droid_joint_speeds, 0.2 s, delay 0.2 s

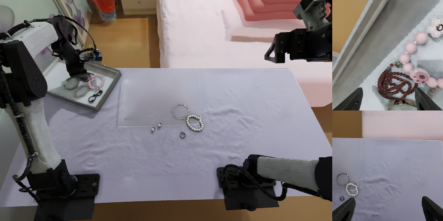R joints -12 77 99 -83 -5 -11, 281 -356 309, 50 -2 -87, 0 -100 2, 94. L joints 4 136 115 -64 0 76, 483 342 28, 10 0 -100, -95 -30 -9, 72. Camera -32 -6 617, 45 -5 -89, -5 -100 3

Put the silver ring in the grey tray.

[0.00, 0.00, 0.00, 0.00, 0.00, 0.00, 0.00, 0.00, 0.01, 0.01, -0.01, 0.00, 0.00, 0.22]
